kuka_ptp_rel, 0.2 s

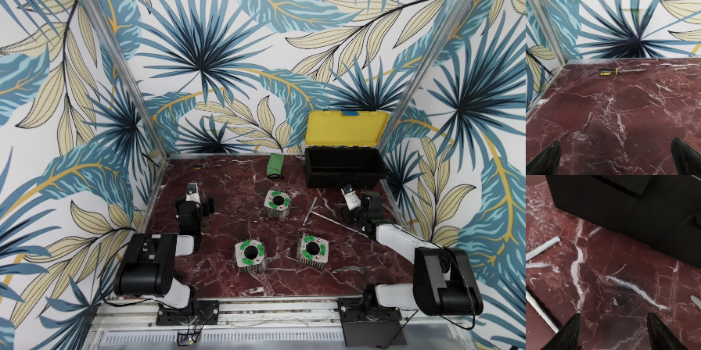R joints -1 78 32 5 -1 -23, 360 -307 85, 73 0 -68, 26 -92 28, 60. L joints -1 89 22 50 -9 1, 395 323 117, 94 14 -30, 12 -99 -7, 93. Camera -102 69 880, 62 -2 -78, -2 -100 1

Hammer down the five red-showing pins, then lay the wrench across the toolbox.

R: PTP_REL {A1 -1.03, A2 1.09, A3 2.85, A4 -6.13, A5 -4.93, A6 -7.08}
R: GRIP(48.8)
